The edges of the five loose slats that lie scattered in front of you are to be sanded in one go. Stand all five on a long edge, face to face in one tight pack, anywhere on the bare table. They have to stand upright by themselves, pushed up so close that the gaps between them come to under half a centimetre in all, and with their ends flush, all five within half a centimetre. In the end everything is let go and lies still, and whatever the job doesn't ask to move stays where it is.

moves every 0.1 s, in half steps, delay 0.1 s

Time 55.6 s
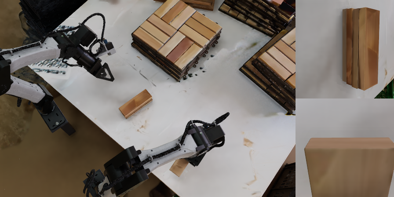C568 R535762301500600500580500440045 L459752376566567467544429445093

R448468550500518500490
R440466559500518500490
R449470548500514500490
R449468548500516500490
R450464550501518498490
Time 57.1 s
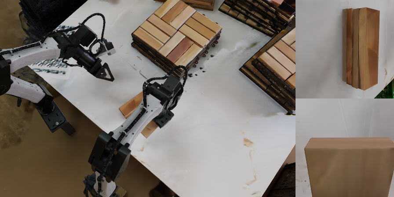C568 R508755334501600501570500429045 L459752376566567467544429445093

R458492556499516502490
R457492555496518502490
R452492569497518500490
R458496556497514500490
R459504549496514502490
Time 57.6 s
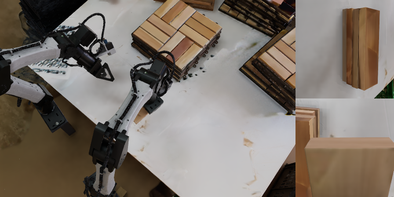C568 R498755348501600502567501425045 L459752376566567467544429445093

R465508541496516502490
R468510544496514502490
R472508537497512500490
R477512528497510500490
R485516518497508500490
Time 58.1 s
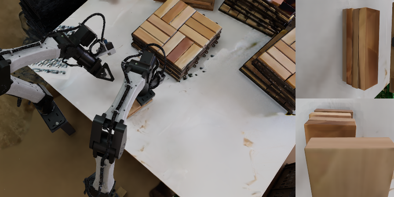C568 R492757354500600500563500422045 L459752376566567467544429445093

R491518516499508502490
R493520518
R493522520
R493524518
R493528515
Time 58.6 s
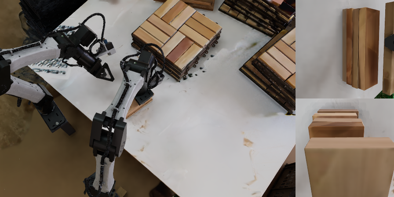C568 R491759356500600500561500420045 L459752376566567467544429445093

R494530510
R494526510
R494520510
R495516509
R494514508
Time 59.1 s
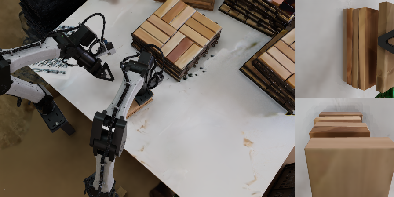C568 R491761356500600500560501420045 L459752376566567467544429445093

R494514508
R494512508
R495510506
R498504506
R499500504
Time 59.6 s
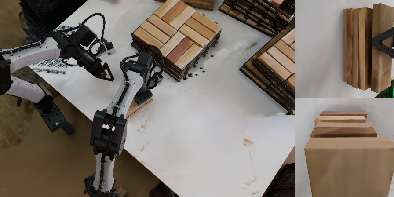C568 R490763357499600499560500420046 L459752376566567467544429445093

R502498504
R502496504
R500496503
R502496504
R500496503
R500496503
R500496503
R502496501
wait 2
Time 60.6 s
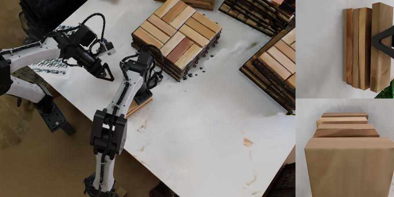C568 R490763357499600500560500420046 L459752376566567467544429445094

hold
R499508502
R496516505
R497516503
R497516500
R497514497
R497514495
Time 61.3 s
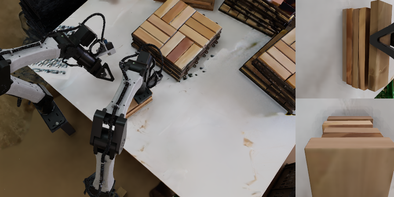C568 R490764358500600501560501420046 L459752376566567467544429445094

R498514493
R498514493
R498512493
R498508493
R498504496
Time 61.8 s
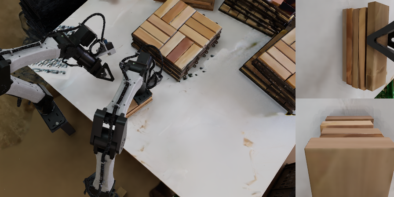C568 R490765358499600500560500420046 L459752376566567467544429445094

hold
hold
hold
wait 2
R500498500501500498539
R500498500501500498539
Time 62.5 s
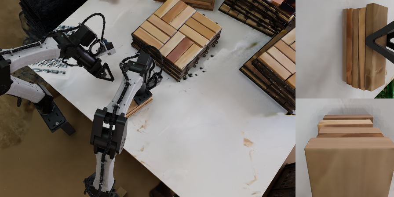C568 R490766358499600500560500420052 L459752376566567467544429445094

R500498500501500498525
R502494501
R502494501
R503494500
R503494500
R502494501
R503502500
R503508500
R501516498
R502518501
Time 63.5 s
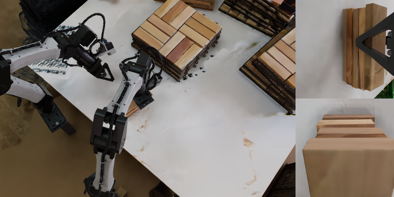C568 R490768357499600499560500420083 L459752376566567467544429445094

R503518503
R503516505
R503514505
R503514505
R503516503
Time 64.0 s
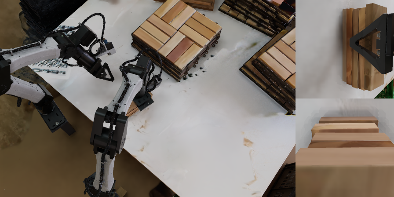C568 R490770357499600500560500420083 L459752376566567467544429445094

R502516501
R503514500
R503508503
R502508501
R501508498
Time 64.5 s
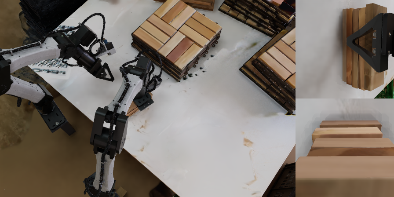C568 R490772358500600501560501420083 L459752376566567467544429445094

R501506498
R501506498
R501506498
R501506498
R501506498
R501506498
R501506498
R501504498
R501504498
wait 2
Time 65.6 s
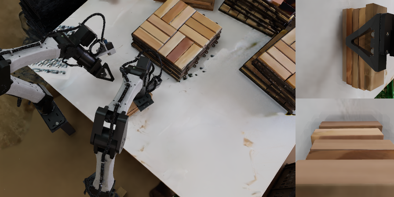C568 R490772358500600500560501420083 L459752376566567467544429445094

hold
hold
R500506500498500499485
R500514500500500500485
R500520500500500500492
R500520500
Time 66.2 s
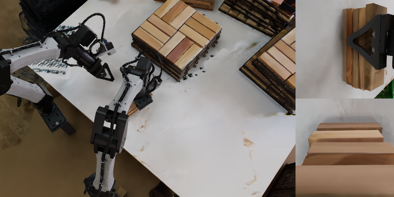C568 R490774357500600500560500420069 L459752376566567467544429445094

R500514503
R502506504
R502502504
hold
hold
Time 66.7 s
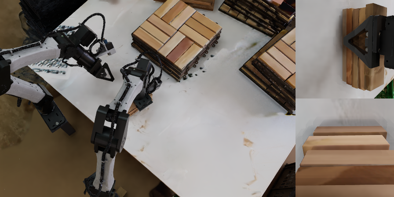C568 R490776357500600500560500420069 L459752376566567467544429445094

hold
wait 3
R500500500499500502463
R498500499499500502463
R498500499500500500482
R500500497500500500487
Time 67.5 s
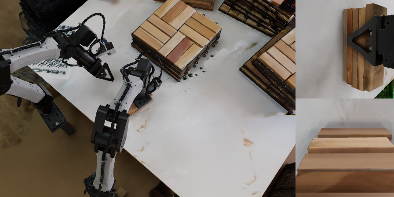C568 R490776358500600500560500420046 L459752376566567467544429445094

R498498499500500500487
R498500499499500502487
R501496498
R501490498
R502492501
R503494503
R503494503
R503492503
R502492504
R502492504
R502492504
R502492504
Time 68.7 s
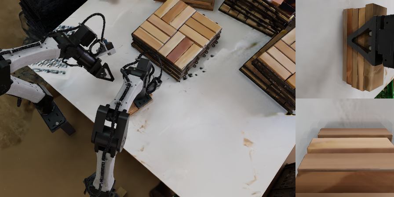C568 R490776358500600500560500420046 L459752376566567467544429445094

R502492504
R500492503
R500494503
R500494503
R500494503
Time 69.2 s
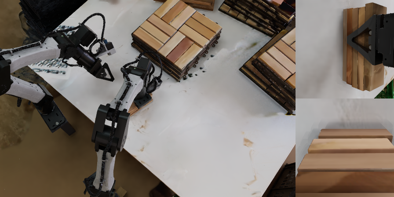C568 R490776358499600499560499420046 L459752376566567467544429445094

R500494503
R502494501
R502496501
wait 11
R502498501
R505500504
R505500504
R503500503
hold
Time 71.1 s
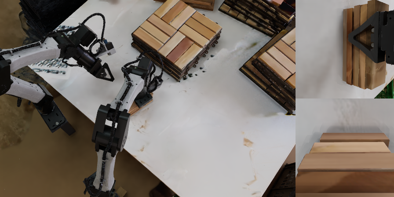C568 R491775359500600500560500420046 L459752376566567467544429445094

R498504499
R498504499
R498504499
R498504499
R498504499
R498504499
R500504500
R498504499498500499527
R498504499498500499527
R498504499500500500518
hold
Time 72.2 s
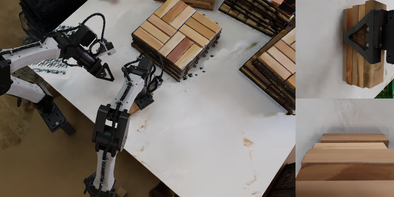C568 R491775359500600500560500420072 L459752376566567467544429445094

R498504499
R498504499
R502508501
R503514503
R505518504
R506524505
R508528506
R509526505
R510524506
R510524506
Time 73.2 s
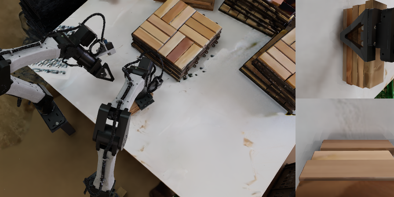C568 R491777359499600500560500420072 L459752376566567467544429445094

R510522503
R509518502
R509514502
R507514501
R507514501
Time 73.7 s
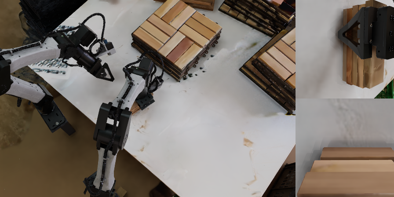C568 R492778360500600500560500420072 L459752376566567467544429445094

R506512500
R501510498
R500508497
R498504496
R497502497
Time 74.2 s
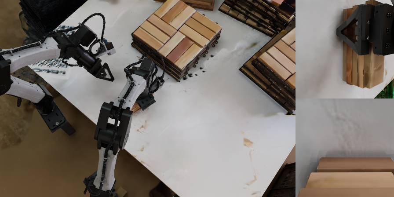C568 R493780360500600500560500420072 L459752376566567467544429445094

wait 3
R497486497
R494472495
R489442491
R485412487
R482398490
R487390497505500497500
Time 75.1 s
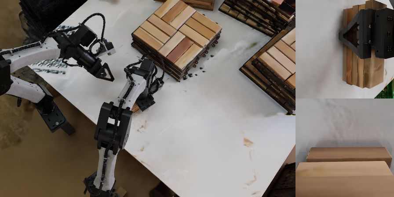C568 R492778358498600497560498420072 L459752376566567467544429445094

R488406498507500498500
R488426498505500497500
R490444497
R490450499505500497500
R492450504508500496500
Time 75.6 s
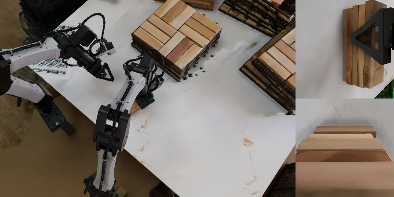C568 R492772357498600496560498420072 L459752376566567467544429445094

R492450504508500496500
R493454505508500496500
R499466504505502497500
R500484503
hold
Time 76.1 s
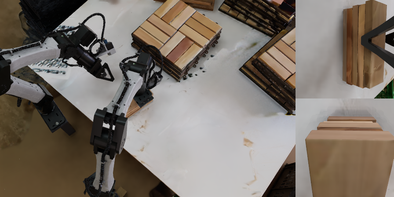C568 R490765358500600500560501420072 L459752376566567467544429445094

R501508496497500500460
R501508498498500499460
R503508500498500499480
R503508500498500499488
R503508500498500499488
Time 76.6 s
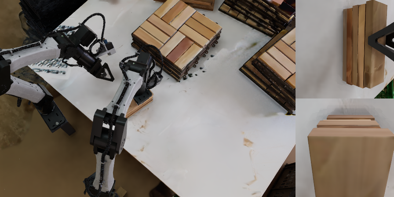C568 R490765358500600500560500420045 L459752376566567467544429445094

R503508500498500499488
R501504498
R500502497
R498502496
R497504495
R497504495
R497504495
R500504494
R500504494
R500504494
R500504494
R500504494
R498504496
R500504497500498500532
R500502497500498500532
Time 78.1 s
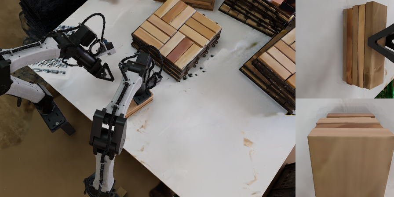C568 R490765357500600500559500420055 L459752376566567467544429445094

R500500500500498500521
R502494507
R504492508
R504492508
R504492508
R504492508
R504492508
R502494507
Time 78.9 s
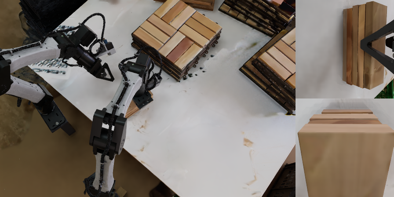C568 R490766357500600499560499420076 L459752376566567467544429445094

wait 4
R503506500
R506510502
R512522507
R517534514
R518554515
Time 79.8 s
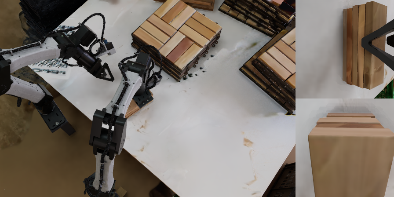C568 R490765358500600500560500420076 L459752376566567467544429445094

R520572514
R518586507
R511592499493502502500
R505586491492502504500
R503576490492502504500
